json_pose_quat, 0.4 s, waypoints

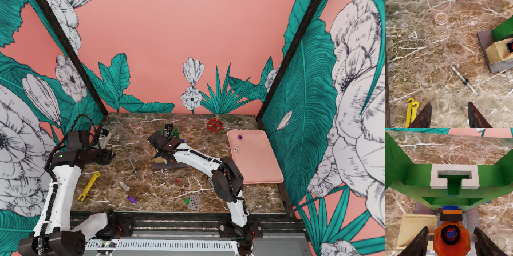R 370 52 162, 71 6 -71, 8 -100 0, 54. L 269 323 222, 57 -11 -82, -18 -98 0, 47. Camera -122 -60 910, 63 -1 -78, 1 -100 2
{"right": {"position": [0.370, 0.052, 0.162], "rotation": [0.016, -0.923, -0.036, -0.383], "gripper": 0.054}, "left": {"position": [0.269, 0.323, 0.222], "rotation": [0.029, 0.949, -0.086, 0.301], "gripper": 0.047}}

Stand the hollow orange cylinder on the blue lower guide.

{"right": {"position": [0.370, 0.051, 0.154], "rotation": [0.013, -0.923, -0.037, -0.382], "gripper": 0.014}, "left": {"gripper": 0.048}}
